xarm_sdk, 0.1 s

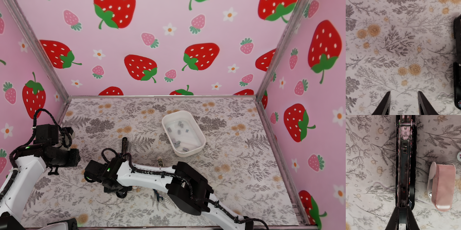R 191 157 57, 24 13 -96, 9 -99 -11, 11. L 270 343 142, 41 0 -91, 1 -100 0, 39. Camera -121 -59 885, 64 0 -77, -1 -100 0
right.set_servo_cartesian([191.5, 156.7, 56.5, -173.8, -14.3, 3.9])
right.set_gripper_position(102)
left.set_servo_cartesian([270.1, 342.8, 142.0, -180.0, -24.1, 0.3])
left.set_gripper_position(349)

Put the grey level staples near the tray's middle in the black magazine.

right.set_servo_cartesian([191.6, 154.9, 57.0, -174.1, -14.3, 4.0])
right.set_gripper_position(236)
left.set_servo_cartesian([270.3, 342.8, 142.0, -180.0, -24.1, 0.3])
left.set_gripper_position(352)
